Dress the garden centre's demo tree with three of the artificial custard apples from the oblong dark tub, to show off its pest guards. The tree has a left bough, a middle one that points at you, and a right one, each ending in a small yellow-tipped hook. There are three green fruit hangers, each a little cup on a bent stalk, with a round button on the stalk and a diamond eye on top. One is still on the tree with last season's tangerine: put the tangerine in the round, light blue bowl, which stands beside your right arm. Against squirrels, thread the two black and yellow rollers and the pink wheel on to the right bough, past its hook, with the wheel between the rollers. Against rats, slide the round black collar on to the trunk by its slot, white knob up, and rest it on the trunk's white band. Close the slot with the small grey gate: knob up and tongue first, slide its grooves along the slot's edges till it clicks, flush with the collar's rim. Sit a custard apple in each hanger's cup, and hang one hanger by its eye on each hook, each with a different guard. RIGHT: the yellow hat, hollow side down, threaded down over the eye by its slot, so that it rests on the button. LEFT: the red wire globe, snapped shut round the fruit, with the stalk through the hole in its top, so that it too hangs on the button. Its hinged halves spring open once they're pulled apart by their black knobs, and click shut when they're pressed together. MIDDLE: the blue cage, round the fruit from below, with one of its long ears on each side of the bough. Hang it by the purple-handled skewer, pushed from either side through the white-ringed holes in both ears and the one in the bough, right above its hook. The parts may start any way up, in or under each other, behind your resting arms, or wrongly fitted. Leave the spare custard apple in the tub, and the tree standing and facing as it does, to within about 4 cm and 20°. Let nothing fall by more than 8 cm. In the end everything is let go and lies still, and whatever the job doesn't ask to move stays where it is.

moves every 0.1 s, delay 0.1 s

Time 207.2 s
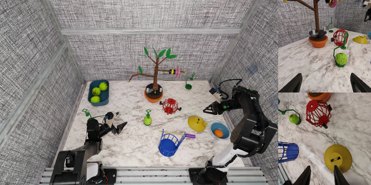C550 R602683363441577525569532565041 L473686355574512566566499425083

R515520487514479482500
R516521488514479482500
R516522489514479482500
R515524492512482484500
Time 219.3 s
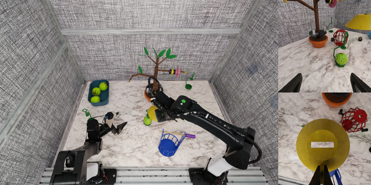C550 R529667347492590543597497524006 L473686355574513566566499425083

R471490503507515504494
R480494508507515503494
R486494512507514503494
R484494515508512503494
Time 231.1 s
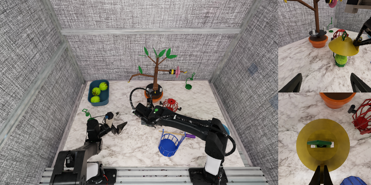C550 R514689356500584554600500499006 L473686355574513566566499425083

R499520495495498498494
R500522494494498498494
R500524493494498497494
R500500500500500500494
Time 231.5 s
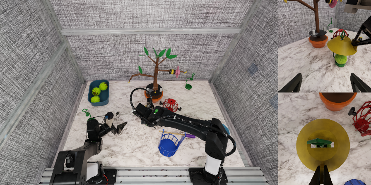C550 R513689357500582557600501499006 L473686355574513566566499425083

R500500500500500500494
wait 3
R500499498
R500498497
R500497496
R500495496500500500494
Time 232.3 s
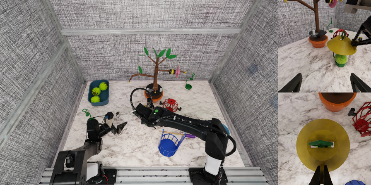C550 R514689357500582557600501498006 L473686355574513566566499425083

R499494495
R499494493501500500494
R498494492
R498495492502499500494
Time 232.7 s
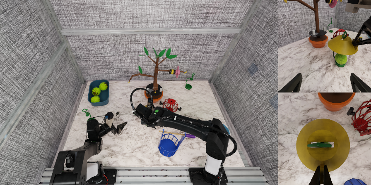C550 R514688356500582557600502498006 L473686355574513566566499425083

R499496494
R500498497
R499499499
hold
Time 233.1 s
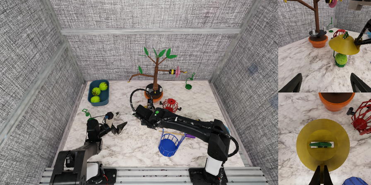C550 R514687355500582558600502498006 L473686355574513566566499425083

hold
R499500498
R499500498
hold
hold
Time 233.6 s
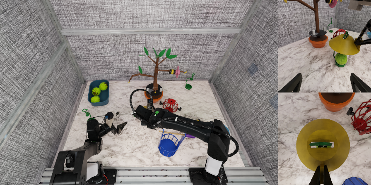C550 R514687354500582558600501498006 L473686355574513566566499425083

hold
R499500499
R499501499
R499502499
R498502500
R498502500
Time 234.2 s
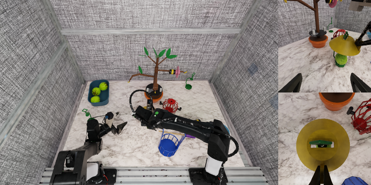C550 R514688354500582558600501499006 L473686355574513566566499425083

R498503501
R498504501
R498505501
R498505501
